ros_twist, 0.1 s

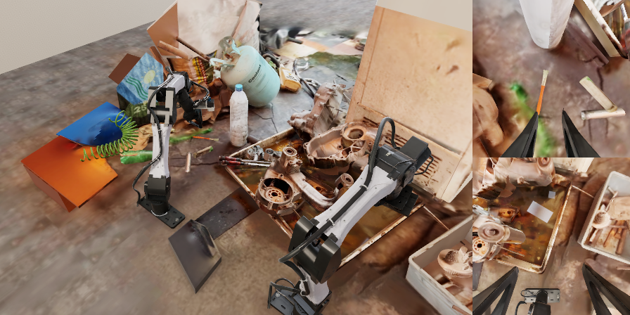R 273 -355 307, 48 1 -88, 2 -100 0, 92. L 407 483 106, 23 -38 -90, -79 -61 5, 33. Camera -419 -396 969, 58 47 -67, 63 -78 0

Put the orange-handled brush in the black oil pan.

right_twist: {linear: {x: 0.000, y: 0.000, z: 0.000}, angular: {x: 0.00, y: 0.00, z: 0.00}}
right_gripper: {position: 0.092}
left_twist: {linear: {x: 0.040, y: 0.032, z: -0.089}, angular: {x: -0.01, y: -0.01, z: -0.37}}
left_gripper: {position: 0.032}
